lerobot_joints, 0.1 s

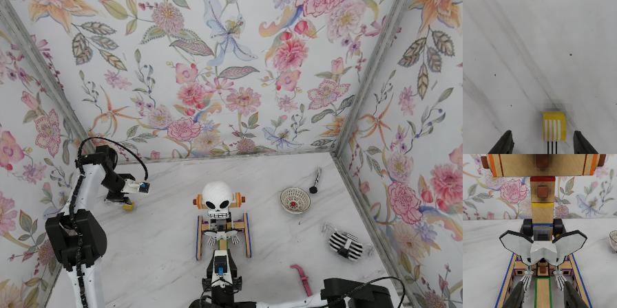R joints 81 94 45 17 81 33, 215 -1 177, 100 -1 -9, -2 -100 -2, 35. L joints 8 139 133 -77 12 108, 499 344 90, 17 -18 -97, -97 16 -20, 55. Camera -60 -28 866, 70 -3 -72, -6 -100 -2
{"right_j1.pos": 81.4, "right_j2.pos": 94.1, "right_j3.pos": 45.4, "right_j4.pos": 17.1, "right_j5.pos": 80.7, "right_j6.pos": 32.8, "right_grip.pos": 38, "left_j1.pos": 8.4, "left_j2.pos": 138.6, "left_j3.pos": 132.9, "left_j4.pos": -76.7, "left_j5.pos": 11.9, "left_j6.pos": 107.8, "left_grip.pos": 59}

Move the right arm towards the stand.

{"right_j1.pos": 81.3, "right_j2.pos": 94.1, "right_j3.pos": 45.4, "right_j4.pos": 17.3, "right_j5.pos": 80.7, "right_j6.pos": 32.7, "right_grip.pos": 37, "left_j1.pos": 9.9, "left_j2.pos": 138.4, "left_j3.pos": 130.9, "left_j4.pos": -74.9, "left_j5.pos": 7.9, "left_j6.pos": 108.8, "left_grip.pos": 60}
